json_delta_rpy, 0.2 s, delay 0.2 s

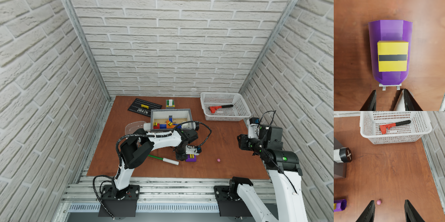R 198 -325 268, 71 -8 -70, -10 -99 1, 43. L 191 -35 44, -3 -14 -99, -100 -1 4, 39. Camera -140 71 865, 65 -1 -76, 0 -100 2

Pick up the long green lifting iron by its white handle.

{"right": {"grip": 0.45}, "left": {"position": {"x": -2.2, "y": 8.5, "z": 26.1}, "rotation": {"roll": 0.2, "pitch": 0.1, "yaw": 0.0}}}
